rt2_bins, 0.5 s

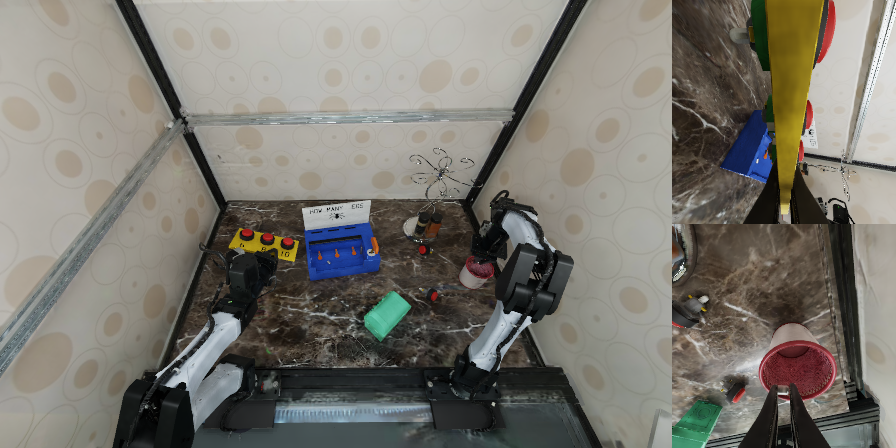R 347 -436 121, 3 -1 -100, -35 -94 0, 12. L 332 240 197, 92 -18 -34, 28 -27 92, 8. Camera -135 40 883, 65 1 -76, 0 -100 -1

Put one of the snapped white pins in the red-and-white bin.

0 129 118 125 128 130 121 255 128 128 128 128 128 128 255
